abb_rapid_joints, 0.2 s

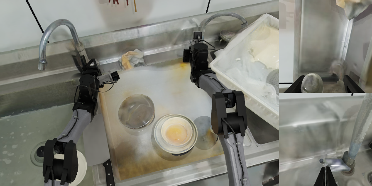R joints -6 156 124 16 8 1, 726 -412 143, 93 -24 -29, -25 -97 1, 3. L joints -21 173 147 20 -8 79, 724 51 138, 96 -24 -11, -14 -13 -98, 68. Camera 6 -5 988, 53 -10 -84, -23 -97 -2
T_ROB_R: MoveAbsJ [-6.1,156.4,124.4,15.9,7.8,1.4], vmax, fine, tool0;
T_ROB_R: g_MoveTo 3.4;
T_ROB_L: MoveAbsJ [-21.3,172.9,146.9,20.2,-8.0,79.5], vmax, fine, tool0;
T_ROB_L: g_MoveTo 68.1;

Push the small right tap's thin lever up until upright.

T_ROB_R: MoveAbsJ [-6.0,157.8,125.7,16.0,7.8,1.5], vmax, fine, tool0;
T_ROB_R: g_MoveTo 3.7;
T_ROB_L: MoveAbsJ [-21.3,175.8,152.0,11.7,-8.2,79.0], vmax, fine, tool0;
T_ROB_L: g_MoveTo 56.5;
